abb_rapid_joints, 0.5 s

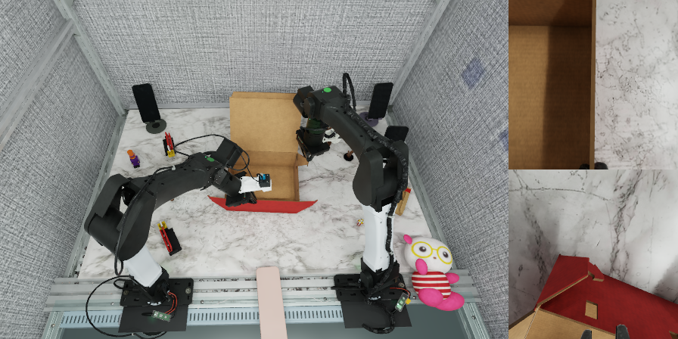R joints 21 121 115 -83 -1 89, 381 -157 129, 0 1 -100, -93 -37 0, 12. L joints -35 97 62 -35 32 53, 248 26 86, -5 -60 -80, -100 7 1, 2. Camera -144 30 856, 55 -1 -84, -2 -100 0
T_ROB_R: MoveAbsJ [20.9,121.1,114.5,-82.8,-0.9,88.9], vmax, fine, tool0;
T_ROB_R: g_MoveTo 11.7;
T_ROB_L: MoveAbsJ [-34.8,96.7,62.1,-34.9,31.6,53.3], vmax, fine, tool0;
T_ROB_L: g_MoveTo 2.4;

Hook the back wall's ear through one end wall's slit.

T_ROB_R: MoveAbsJ [20.3,120.9,112.9,-81.2,-0.7,63.1], vmax, fine, tool0;
T_ROB_R: g_MoveTo 12.5;
T_ROB_L: MoveAbsJ [-35.3,96.9,61.8,-35.1,30.2,53.9], vmax, fine, tool0;
T_ROB_L: g_MoveTo 0.0;
